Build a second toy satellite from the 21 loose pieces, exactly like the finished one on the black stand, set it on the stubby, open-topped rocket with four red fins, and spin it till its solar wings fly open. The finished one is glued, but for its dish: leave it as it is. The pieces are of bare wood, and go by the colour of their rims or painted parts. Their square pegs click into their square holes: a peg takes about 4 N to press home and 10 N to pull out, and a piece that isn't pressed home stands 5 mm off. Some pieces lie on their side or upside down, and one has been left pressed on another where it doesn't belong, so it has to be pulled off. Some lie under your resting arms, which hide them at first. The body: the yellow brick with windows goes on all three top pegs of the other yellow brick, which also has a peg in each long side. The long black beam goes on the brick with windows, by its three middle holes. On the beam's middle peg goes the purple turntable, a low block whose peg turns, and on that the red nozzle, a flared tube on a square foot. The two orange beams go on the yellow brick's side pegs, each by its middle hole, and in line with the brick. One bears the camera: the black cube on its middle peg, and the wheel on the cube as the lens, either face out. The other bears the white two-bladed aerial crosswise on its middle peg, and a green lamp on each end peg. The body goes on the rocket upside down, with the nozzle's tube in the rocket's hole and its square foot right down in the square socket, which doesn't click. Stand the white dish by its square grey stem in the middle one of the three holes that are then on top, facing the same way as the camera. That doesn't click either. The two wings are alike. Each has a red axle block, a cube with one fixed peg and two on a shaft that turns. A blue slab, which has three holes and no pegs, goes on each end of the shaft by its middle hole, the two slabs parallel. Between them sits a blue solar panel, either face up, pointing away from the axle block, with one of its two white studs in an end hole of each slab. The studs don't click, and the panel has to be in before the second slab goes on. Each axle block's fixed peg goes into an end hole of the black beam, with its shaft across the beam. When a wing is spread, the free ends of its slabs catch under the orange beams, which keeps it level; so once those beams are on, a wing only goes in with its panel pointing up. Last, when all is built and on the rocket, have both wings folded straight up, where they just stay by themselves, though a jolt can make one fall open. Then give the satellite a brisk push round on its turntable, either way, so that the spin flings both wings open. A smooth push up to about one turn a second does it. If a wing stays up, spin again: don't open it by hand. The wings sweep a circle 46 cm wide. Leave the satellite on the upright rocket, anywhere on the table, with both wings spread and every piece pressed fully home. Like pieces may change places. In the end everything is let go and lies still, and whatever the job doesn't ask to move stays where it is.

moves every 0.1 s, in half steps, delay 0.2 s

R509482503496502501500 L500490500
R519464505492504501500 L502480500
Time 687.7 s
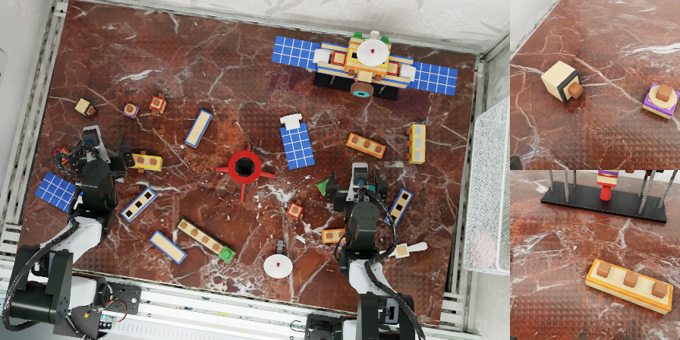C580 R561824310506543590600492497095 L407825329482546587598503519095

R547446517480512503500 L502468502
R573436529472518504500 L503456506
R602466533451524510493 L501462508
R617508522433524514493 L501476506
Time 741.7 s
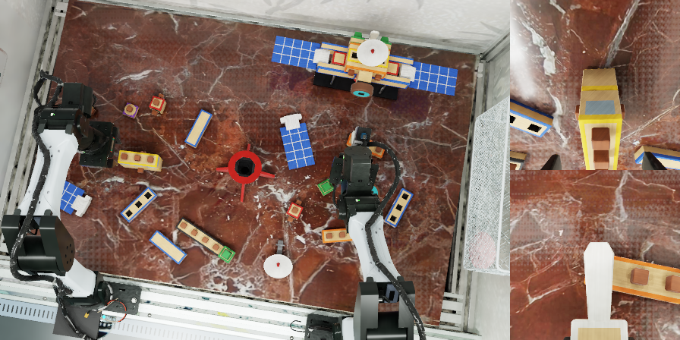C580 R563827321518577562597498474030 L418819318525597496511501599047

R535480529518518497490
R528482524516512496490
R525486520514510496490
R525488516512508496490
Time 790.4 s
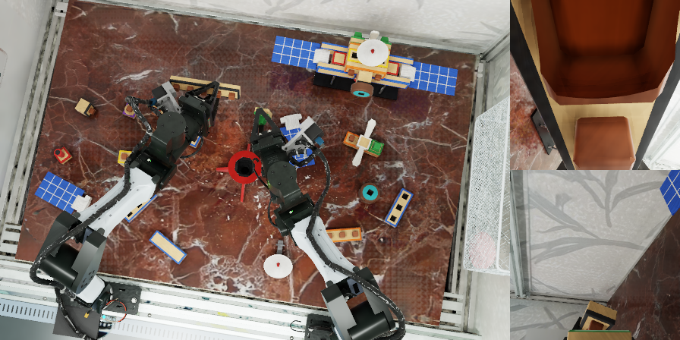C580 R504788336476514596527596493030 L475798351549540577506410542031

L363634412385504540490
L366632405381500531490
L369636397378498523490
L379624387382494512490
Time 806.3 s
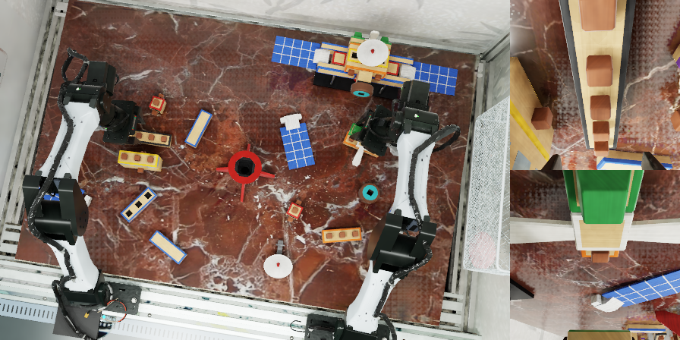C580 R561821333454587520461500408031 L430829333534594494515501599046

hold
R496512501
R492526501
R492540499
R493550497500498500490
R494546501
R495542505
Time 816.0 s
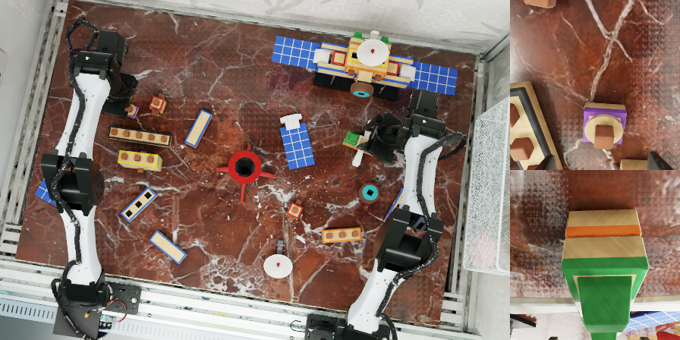C580 R567830330454587518460498408047 L419831351501600496526504596053

R498480500 L507474505509504503500
R498490500 L507474505509504503500
L507472507509504503500
R498506498 L505474507508504501500
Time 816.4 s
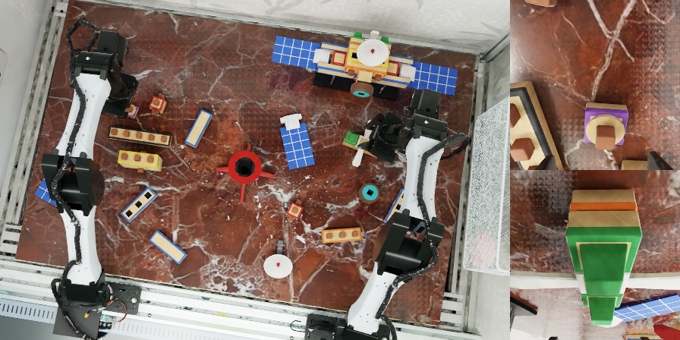C580 R567825330455587520461501408047 L420831350501600495527504596053

R500506500 L503476506508502501500
R500506500 L499484506506500501500
R500506500 L498494502
R500506500 L500504500
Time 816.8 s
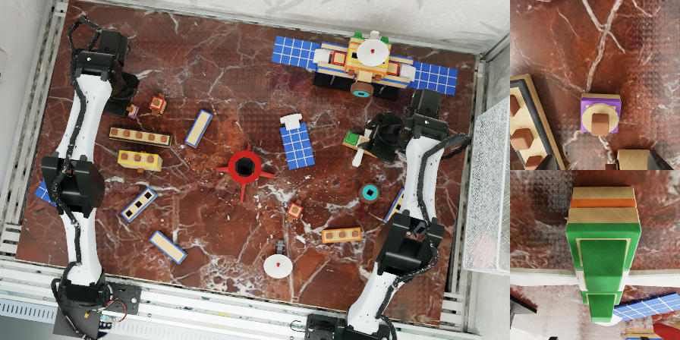C580 R567825330454587520461501408047 L420827351500600500528500596053

R500506500 L500508498
R500506500 L500508498
R500506500 L500508498
R500504500 L500506498
R500504500 L500506500
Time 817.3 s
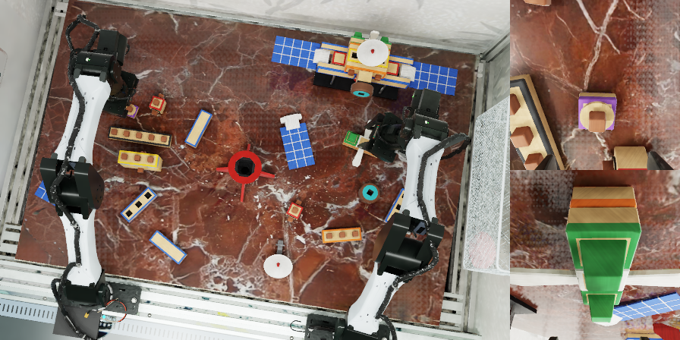C580 R567825330454587520461501408047 L420827351500600500528500596053

R500504500 L500504500
R500504500 L500504500
R500504500 L500504500
R500504500 L500504500
R500504500 L500504500
R500504500
R500504500
R500504500
R500504500
R500504500 L498518500498506500500
R500504500 L496534501498510500500
R500504500 L494552501498512500500
L494568499498512500500
L494566503500508500500
L495560509502506500500
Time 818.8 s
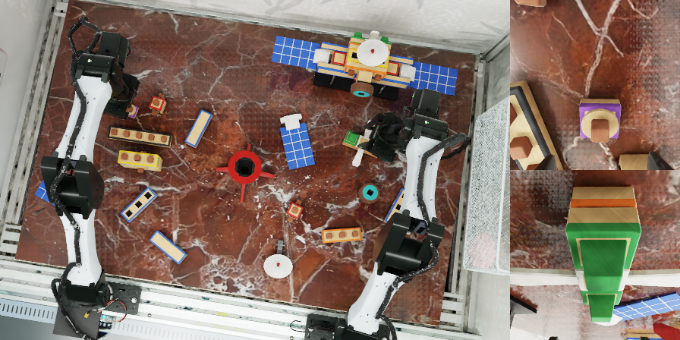C580 R567825330454587520461501408047 L420832350499600498532502595053

L496546513
L495538509
L495528505
L494520503
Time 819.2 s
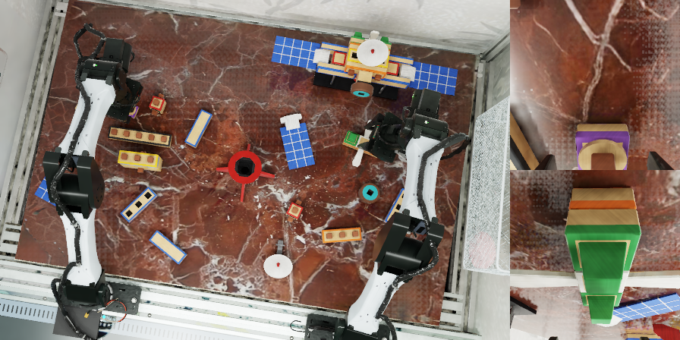C580 R567826330454587520461500408047 L420839351499600499534501594053

L494516501500502498494
L494516499500500498494
L495516497
L497512496
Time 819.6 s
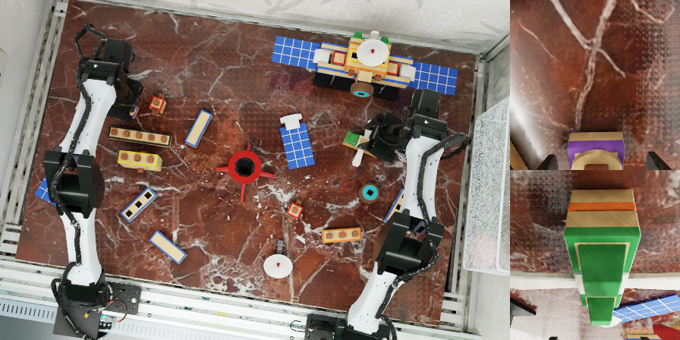C580 R567826330454587520461500408047 L420840352500600500534500594048

L498506498
L498504500
L498504498498500498493
L498502498498500500493
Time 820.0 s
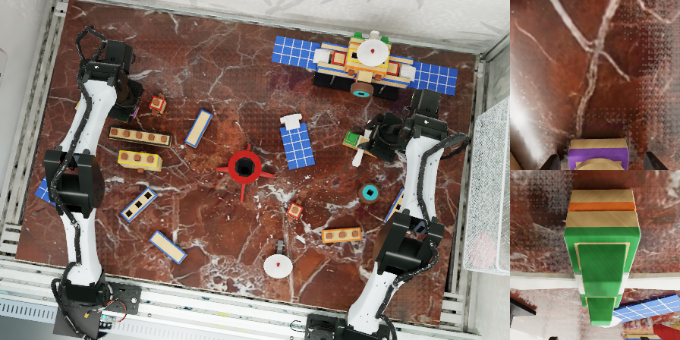C580 R567826330454587520461500408047 L420841351500600500534500594048

hold
hold
hold
hold
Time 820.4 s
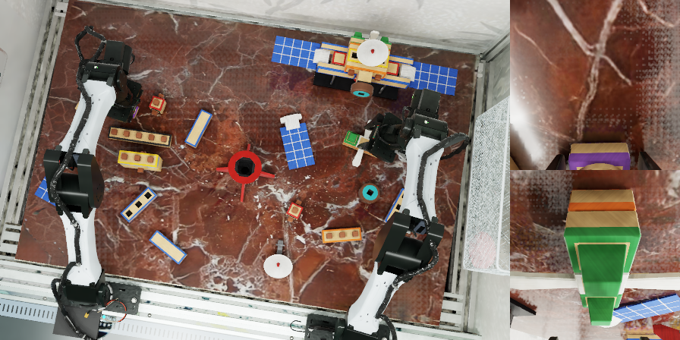C580 R567826330454587520461500408047 L420842351500600500534500594042

L500498500500500500460
L500498500500500500460
L500500500500500500470
L500498500500500500470
L500498500500500500470
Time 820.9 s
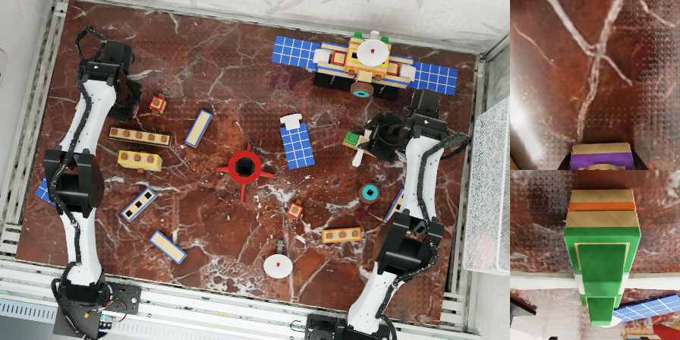C580 R567826330454587520461500408047 L420842351500600500534500594030

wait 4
L508464499504500499490
L516428498506498499490
L521412466504488499490
L521402440502480500490
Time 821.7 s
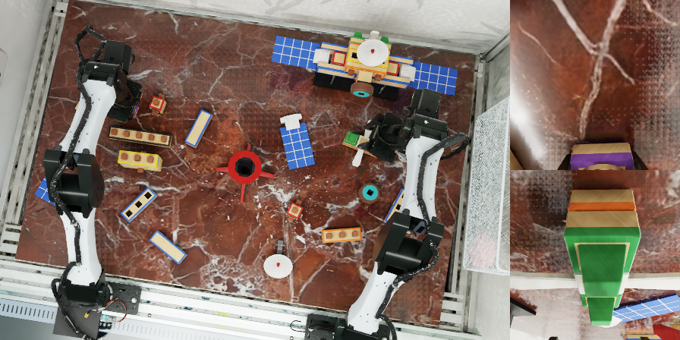C580 R567826330454587520461500408047 L420840351500600499534501594030

L529406413504470499490
L532414406508464497490
L529442427510468496490
L526464458514474496490
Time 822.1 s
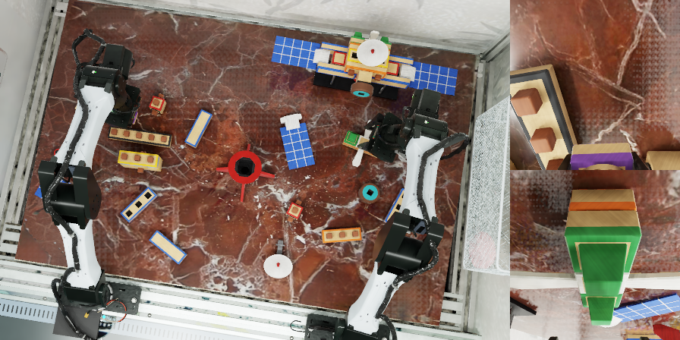C580 R567826330454587520461500408047 L423829339500600497525503597030

L520490487512482498490
L516506498508488499490
L514512502504492499490
L512518500502494500490
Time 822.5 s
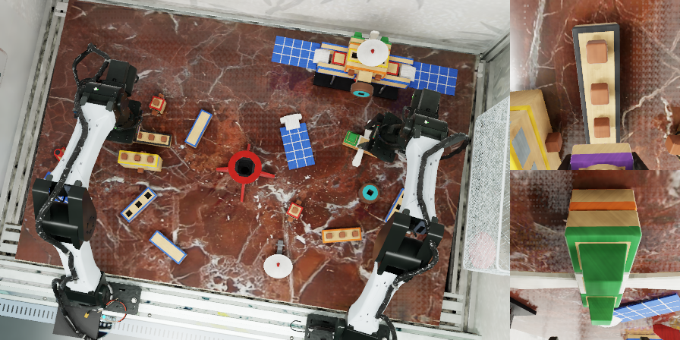C580 R567826330454587520461500408047 L425827334500600499517501599030

L510516496
L507516495
L507512495
L507510495
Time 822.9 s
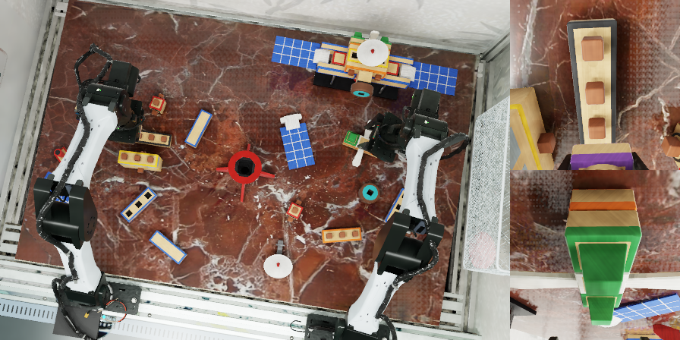C580 R567826330454587520461500408047 L426828334500600500515500599030

L507510495
L505506495
L504502499
hold
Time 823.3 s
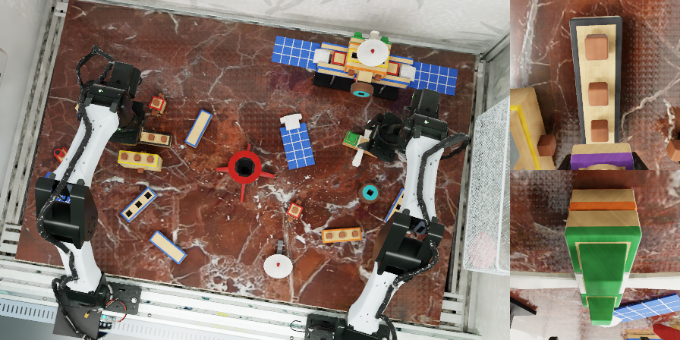C580 R567826330454587520461500408047 L427829333500600499514501599030

hold
hold
hold
L500508500
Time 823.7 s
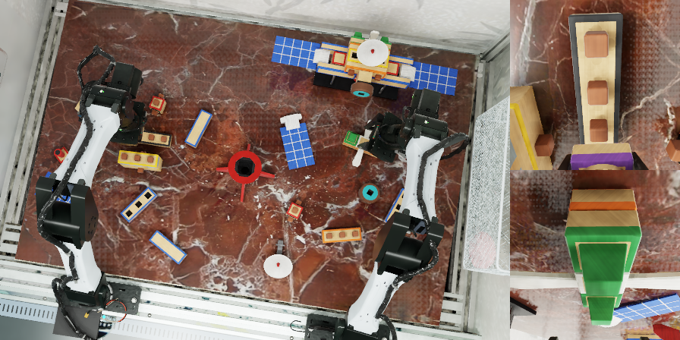C580 R567826330454587520461500408047 L427830334500600500514500599030

L500518500
L500522500
L502522502
L501518504
L501518504
L501514504
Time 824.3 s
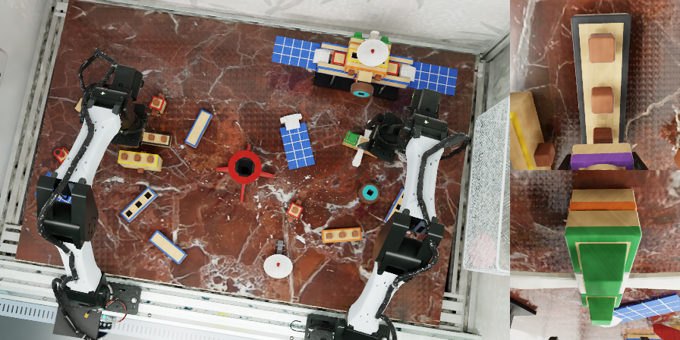C580 R567826330454587520461500408047 L427832333500600500514500599030

L501510504
L500508502
L500506502
L500504500
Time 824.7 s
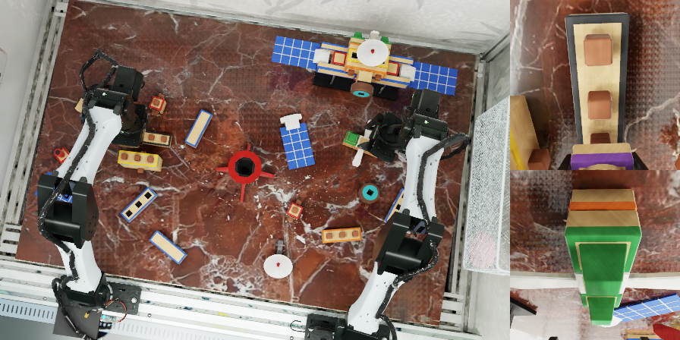C580 R567826330454587520461500408047 L427834334500600500514500599030

L500504500
L500504500
hold
hold
hold
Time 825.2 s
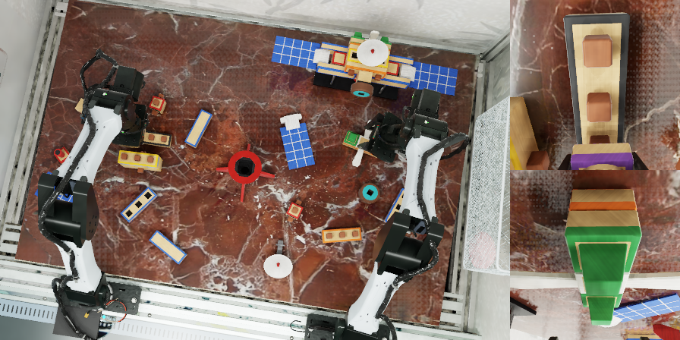C580 R567826330454587520461500408047 L427834334500600499514501599030

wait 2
L500502500
L500506500
L500508498498500500490
L499510496
L499510496
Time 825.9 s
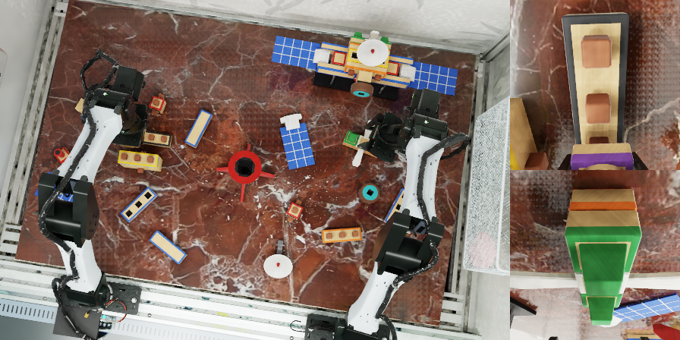C580 R567826330454587520461500408047 L427835334500600500514500599030

L497508496
L499508496
L499508496
L499508496
L499508496
L499508496
L499506496
L499508496
L500510498
L500514500502500500490
L500514500
L500514500
L500514500
L500514500
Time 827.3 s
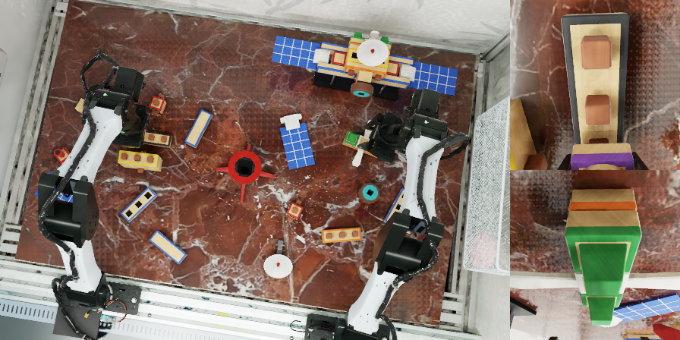C580 R567826330454587520461500408047 L427835334500600500514500599030

L500514500
L500514500
L500514500
L500514500
L500504500
L500494500
L496482501
L494472501
L492478501
L492484503
L493488507
L495492507
